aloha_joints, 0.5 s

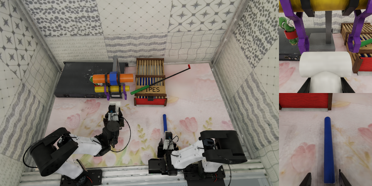R joints 87 90 26 -29 62 92, 155 -134 35, 87 -5 -48, -6 -100 0, 42. L joints -50 86 18 54 -48 -8, 309 130 127, 98 -3 -18, -3 -100 -3, 41. Camera -138 5 928, 57 -1 -82, -5 -100 -2
[-0.879, 1.499, 0.318, 0.947, -0.839, -0.144, 0.45, 1.523, 1.566, 0.462, -0.498, 1.089, 1.607, 0.46]

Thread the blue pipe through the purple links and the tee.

[-0.879, 1.499, 0.319, 0.947, -0.839, -0.144, 0.00, 1.473, 1.613, 0.390, -0.278, 1.097, 1.496, 0.45]
